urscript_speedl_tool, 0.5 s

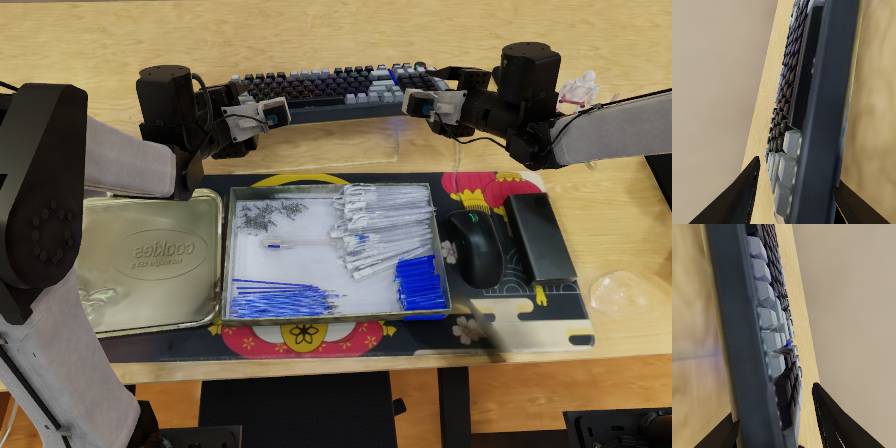R 167 510 525, -56 40 73, 11 -83 55, 56. L -132 507 481, 37 42 83, 25 82 -52, 57. Camera 575, 2 88 47, 100 -2 0

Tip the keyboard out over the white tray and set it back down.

speedl(in_tool([0.008, -0.067, -0.003, -0.06, 0.06, -0.18]), a=5) # right
rq_move(244) # right
speedl(in_tool([0.005, 0.060, -0.001, 0.06, 0.06, 0.18]), a=5) # left
rq_move(246) # left
